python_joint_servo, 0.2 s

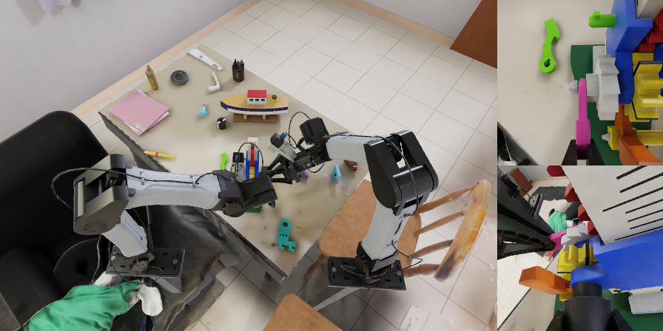R joints 24 105 56 -21 -63 -41, 254 -33 89, -22 87 -44, 91 2 -42, 36. L joints -70 91 56 -43 -37 -66, 200 60 93, 62 5 -78, 2 -100 -5, 9. Camera -189 0 857, 53 3 -85, 5 -100 -1
right.servo_j([0.419, 1.832, 0.978, -0.375, -1.093, -0.711])
right.gripper.move(0.036)
left.servo_j([-1.215, 1.587, 0.984, -0.758, -0.645, -1.148])
left.gripper.move(0.009)

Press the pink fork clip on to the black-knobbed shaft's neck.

right.servo_j([0.413, 1.837, 0.971, -0.359, -1.103, -0.680])
right.gripper.move(0.000)
left.servo_j([-1.255, 1.570, 0.973, -0.784, -0.641, -1.166])
left.gripper.move(0.000)
